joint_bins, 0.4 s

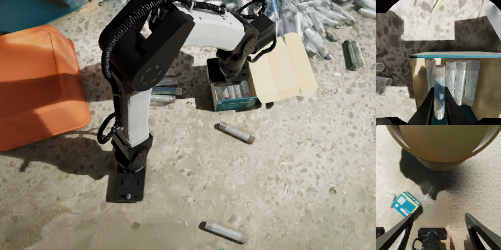R joints -12 78 97 -84 -6 -12, 277 -273 307, 44 0 -90, 1 -100 0, 94. L joints 40 102 63 -46 -10 -57, 231 460 41, -4 19 -98, 99 14 -1, 19. Camera 145 1 750, -1 42 -91, 100 3 0

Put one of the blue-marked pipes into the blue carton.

128 128 128 128 128 128 255 128 129 129 127 128 129 19
